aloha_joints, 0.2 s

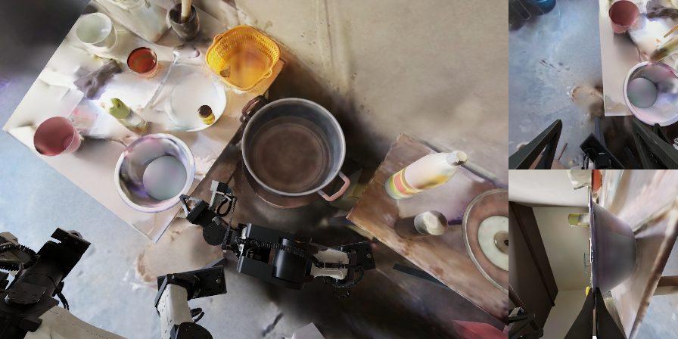R joints 67 127 46 76 25 92, 260 203 82, 74 66 -8, -6 -5 -100, 3. L joints 56 62 77 -72 7 9, 152 426 279, 40 39 -83, 71 -70 1, 94. Camera 131 -33 826, 23 1 -97, -16 -99 -5
[0.986, 1.076, 1.347, -1.259, 0.114, 0.161, 1.00, 1.174, 2.212, 0.795, 1.328, 0.445, 1.611, 0.03]

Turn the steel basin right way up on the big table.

[0.986, 1.076, 1.347, -1.259, 0.114, 0.161, 1.00, 1.167, 2.237, 0.806, 1.370, 0.456, 1.601, 0.00]
